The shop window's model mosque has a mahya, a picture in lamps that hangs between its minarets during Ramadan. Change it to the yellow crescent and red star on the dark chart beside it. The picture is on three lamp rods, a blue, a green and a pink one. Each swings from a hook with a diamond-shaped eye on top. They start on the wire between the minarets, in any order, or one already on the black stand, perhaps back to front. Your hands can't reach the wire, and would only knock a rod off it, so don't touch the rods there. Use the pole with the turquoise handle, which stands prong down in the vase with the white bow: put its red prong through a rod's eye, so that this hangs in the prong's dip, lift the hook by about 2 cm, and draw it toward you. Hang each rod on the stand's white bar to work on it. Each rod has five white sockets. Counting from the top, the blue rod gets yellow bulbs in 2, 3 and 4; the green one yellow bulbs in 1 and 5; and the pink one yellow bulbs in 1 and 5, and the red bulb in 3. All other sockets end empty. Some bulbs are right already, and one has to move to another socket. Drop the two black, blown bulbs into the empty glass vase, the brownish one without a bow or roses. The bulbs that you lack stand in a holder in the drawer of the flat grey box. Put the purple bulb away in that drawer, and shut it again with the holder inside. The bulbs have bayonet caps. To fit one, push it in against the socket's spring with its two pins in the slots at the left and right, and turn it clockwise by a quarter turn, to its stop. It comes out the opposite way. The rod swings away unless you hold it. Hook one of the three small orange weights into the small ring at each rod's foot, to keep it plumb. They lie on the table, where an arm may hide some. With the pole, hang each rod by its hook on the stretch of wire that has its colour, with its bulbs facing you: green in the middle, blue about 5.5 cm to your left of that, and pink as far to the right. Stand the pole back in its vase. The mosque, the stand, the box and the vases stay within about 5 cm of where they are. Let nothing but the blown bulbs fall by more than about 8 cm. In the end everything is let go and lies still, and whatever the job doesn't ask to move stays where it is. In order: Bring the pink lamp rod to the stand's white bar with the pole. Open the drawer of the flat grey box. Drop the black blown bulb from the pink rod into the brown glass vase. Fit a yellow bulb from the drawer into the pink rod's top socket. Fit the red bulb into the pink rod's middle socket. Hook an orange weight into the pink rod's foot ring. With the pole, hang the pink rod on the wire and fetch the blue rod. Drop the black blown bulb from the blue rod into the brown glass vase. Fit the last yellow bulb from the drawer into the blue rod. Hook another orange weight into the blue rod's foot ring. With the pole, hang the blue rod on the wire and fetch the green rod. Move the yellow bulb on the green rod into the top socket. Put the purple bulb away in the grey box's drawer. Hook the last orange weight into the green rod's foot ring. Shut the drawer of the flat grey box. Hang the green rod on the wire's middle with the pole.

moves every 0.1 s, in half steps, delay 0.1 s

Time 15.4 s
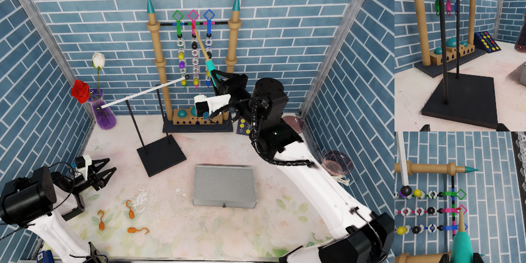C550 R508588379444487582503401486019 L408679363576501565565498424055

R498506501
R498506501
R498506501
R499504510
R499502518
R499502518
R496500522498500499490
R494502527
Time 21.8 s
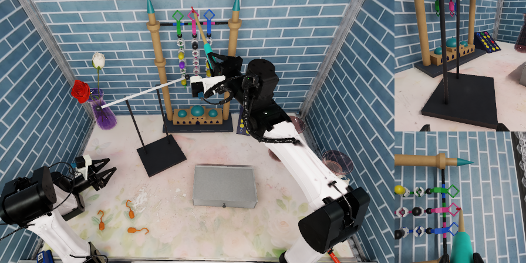C550 R507582392446483583504402482019 L408679363576501565565498424055

R503472490508500502490
R503472490508500502490
R505472491508500502490
R505474491510500503490
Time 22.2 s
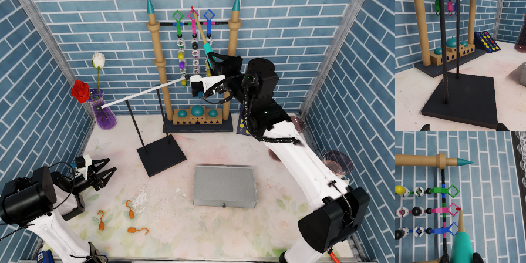C550 R507582392446483583504402483019 L408679363576501565565498424055

R505474491510500503490
R503476490508500502490
R503476490508500502490
R503476490508500502490
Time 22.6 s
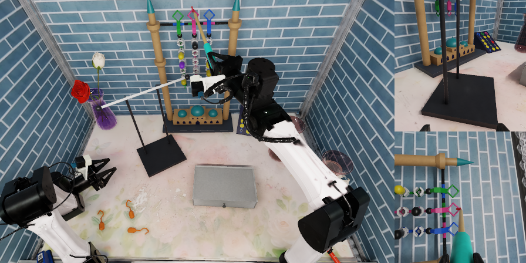C550 R507582392446483583504402482019 L408679363576501565565498424055

R502480492508500502490
R502482492506500502490
R502486492
R504490495
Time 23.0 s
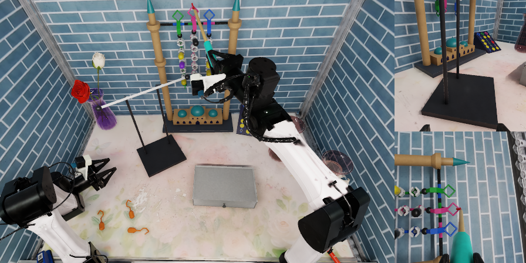C550 R507580392447481582505402481019 L408679363576501565565498424055

R504492495
R501494496
R502494494
R501494496
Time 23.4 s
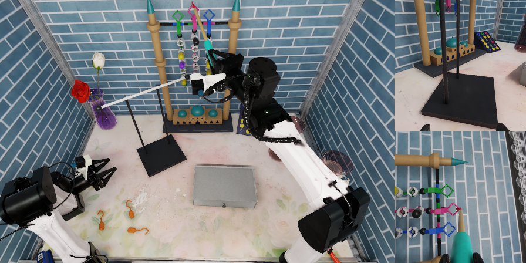C550 R507580392447481582505402480019 L408679363576501565565498424055

R501496496
R501496496
R501496496
R501496496
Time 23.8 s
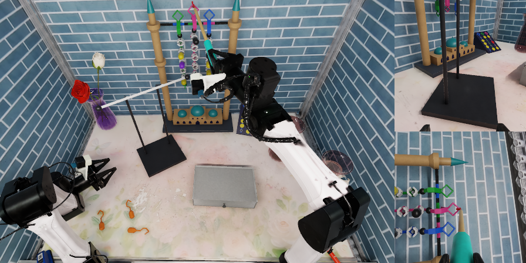C550 R507580392447480582505402480019 L408679363576501565565498424055

R501496496
R501496496
R501496496
R501496496
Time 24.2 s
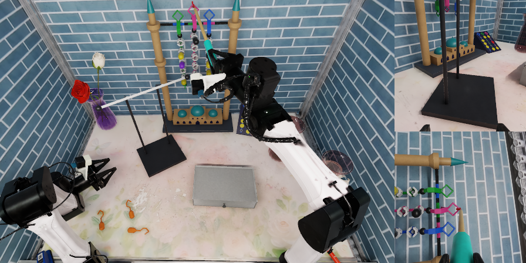C550 R507580392447480582505402480019 L408679363576501565565498424055

R501496496
R503498497
R501500498
hold
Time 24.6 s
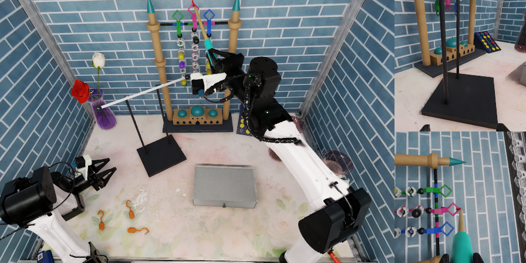C550 R507579391447480582505402479019 L408679363576501565565498424055

R499504502
R499506504
R499506504
R497506503
R499506502
R500506500
R501508496496500499490
R500508492
R503506484494500498490
R506508479492500498490
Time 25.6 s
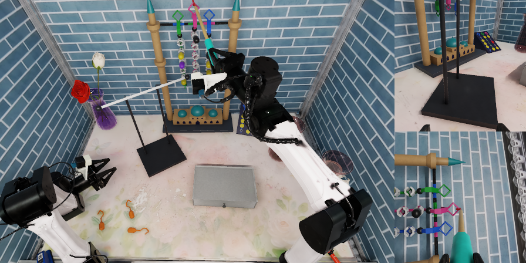C550 R508578390447479582505402479019 L408679363576501565565498424055

R508512473490500497490
R507518471489498497490
R505524468487498496490
R504530468485498495490
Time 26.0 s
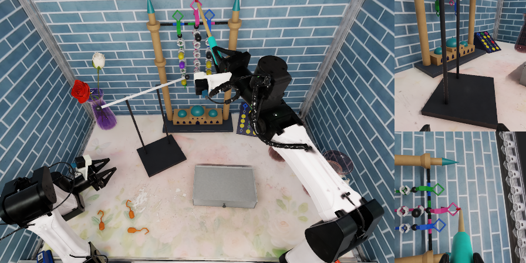C550 R510574385447479582505403478019 L408679363576501565565498424055

R503532463483496495490
R501530461483496495490
R503530455483494495490
R505532449483492495490
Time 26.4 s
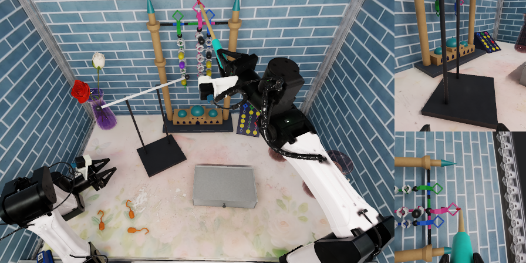C550 R512572377446481582505402480019 L408679363576501565565498424055

R511536445483490495490
R512540441480488496490
R517542438480486496490
R520544435480484496490
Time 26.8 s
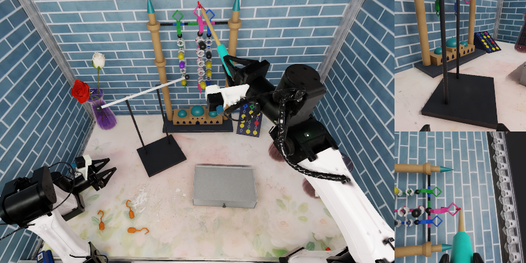C550 R515570365442482580505402482019 L408679363576501565565498424055

R513546464482488497490
R517548465482488497490
R519552466480488496490
R516558476478490496490
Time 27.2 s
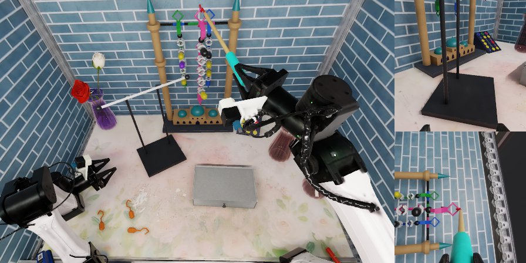C550 R520569353438482576506402482019 L408679363576501565565498424055

R521552465480492498490
R523548459482492499490
R518552476482494499490
R513552477482496499490
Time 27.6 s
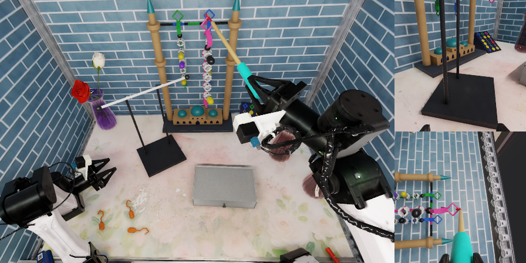C550 R526569343436483575506402483019 L408679363576501565565498424055

R508556480482498499490
R508564481480504498490
R505562483480508498490
R493556488482512499490
